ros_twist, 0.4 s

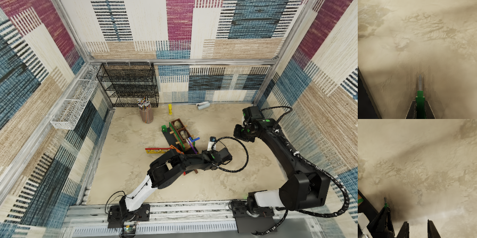R 322 -272 185, 39 4 -92, -30 -94 -17, 22. L 305 -132 30, 69 -9 -72, -16 -99 -4, 9. Camera -111 61 889, 62 -2 -78, -3 -100 0

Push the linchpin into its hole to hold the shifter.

right_twist: {linear: {x: 0.000, y: 0.000, z: 0.000}, angular: {x: 0.00, y: 0.00, z: 0.00}}
right_gripper: {position: 0.022}
left_twist: {linear: {x: 0.002, y: -0.001, z: -0.003}, angular: {x: -0.01, y: 0.01, z: 0.00}}
left_gripper: {position: 0.000}
